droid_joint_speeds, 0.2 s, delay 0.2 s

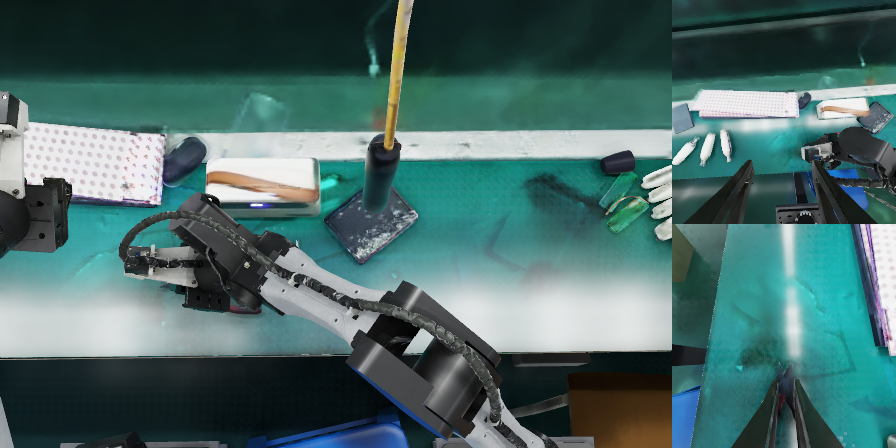R joints 54 125 81 -13 -22 -27, 257 204 25, 1 64 -76, 100 -3 -2, 17. L joints 13 76 96 -76 8 15, 297 294 314, 56 -1 -83, -7 -100 -3, 59. Camera 60 -12 1054, 26 0 -97, -1 -100 0

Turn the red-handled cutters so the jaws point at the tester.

[0.08, -0.23, -0.21, 0.08, 0.50, 0.59, 1.00, 0.00, 0.00, 0.00, 0.00, 0.00, 0.00, 0.36]
